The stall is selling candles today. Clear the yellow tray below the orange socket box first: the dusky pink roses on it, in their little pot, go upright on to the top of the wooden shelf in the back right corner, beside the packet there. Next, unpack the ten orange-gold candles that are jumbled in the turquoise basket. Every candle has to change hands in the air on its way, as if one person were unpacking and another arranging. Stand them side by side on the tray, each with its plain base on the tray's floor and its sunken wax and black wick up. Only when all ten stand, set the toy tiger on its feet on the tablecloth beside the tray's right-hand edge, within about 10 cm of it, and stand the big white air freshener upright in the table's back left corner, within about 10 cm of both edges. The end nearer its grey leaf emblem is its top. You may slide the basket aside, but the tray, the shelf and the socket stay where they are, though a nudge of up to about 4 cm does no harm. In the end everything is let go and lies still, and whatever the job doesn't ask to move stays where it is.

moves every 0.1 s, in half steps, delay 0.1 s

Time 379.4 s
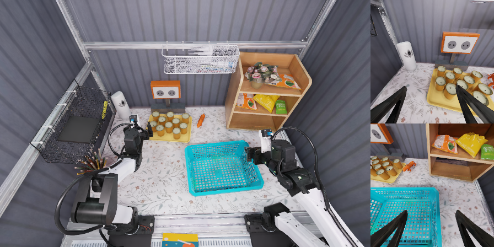C551 R578665347492556582600501509090 L438670389492519598600497509089

L499570473476502501500
L499570473476502501500
L499570473476502501500
L499570473476502501500
L499570473476502501500
L499570473476500501500
L501570472476500501500
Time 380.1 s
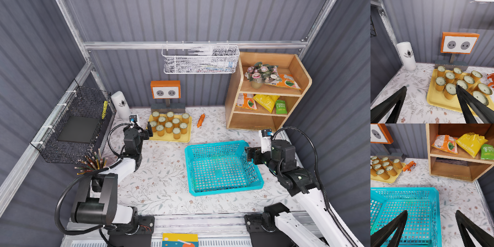C551 R578665347492556582600501509090 L438670389492519598600497509089

L501570472476500501500
L499570473476500501500
L499570473476500501500
L499570473476500501500
L499570473476500501500
L502570473476500501500
L500562477478500502500
L501544484483500501500
L500536487486500501500
L500534487486500501500
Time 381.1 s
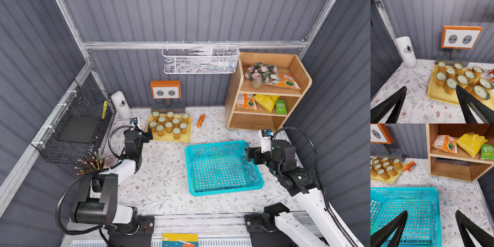C551 R578665347492556582600501509090 L438674387492523597600498509089

L500534487486500501500
L501534489486500501500
L501534489486500501500
L501534489486500501500
L500534487486500501500
L500534487486500501500
L501530489488500501500
L500526490490500500500
L500524490490500500500
L498522491491500502500
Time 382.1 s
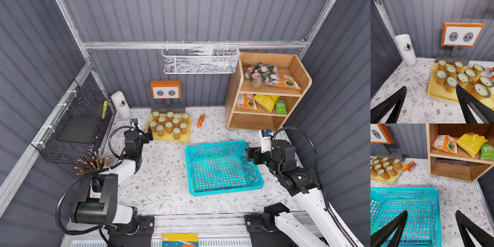C551 R578665347492556582600501509090 L438676387492526596600498509089

L501522492491500502500
L501522492491500502500
L501522492491500502500
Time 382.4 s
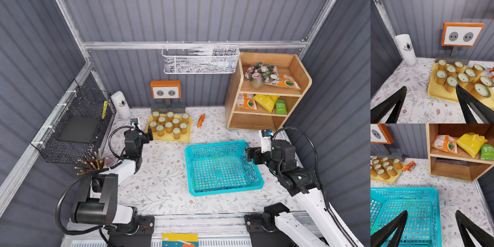C551 R578665347492556582600501509090 L438676387492526596600498509089

done
